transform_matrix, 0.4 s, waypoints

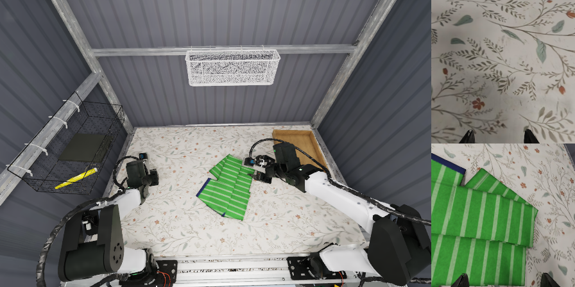R 344 -98 144, 48 59 -65, 87 -27 41, 56. L 379 365 63, 74 11 -66, 13 -99 -2, 40. Camera -54 60 794, 64 -1 -77, -2 -100 -1
right matrix: -0.065 0.873 0.484 0.344 0.764 -0.268 0.586 -0.098 0.641 0.408 -0.650 0.144; gripper: 0.056
left matrix: 0.659 0.129 0.741 0.379 0.067 -0.991 0.113 0.365 0.750 -0.025 -0.661 0.063; gripper: 0.040

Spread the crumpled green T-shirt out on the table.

right matrix: -0.302 0.921 0.247 0.326 0.810 0.112 0.575 -0.041 0.502 0.374 -0.780 0.128; gripper: 0.048
left matrix: 0.649 0.126 0.750 0.382 0.072 -0.992 0.105 0.365 0.758 -0.014 -0.653 0.064
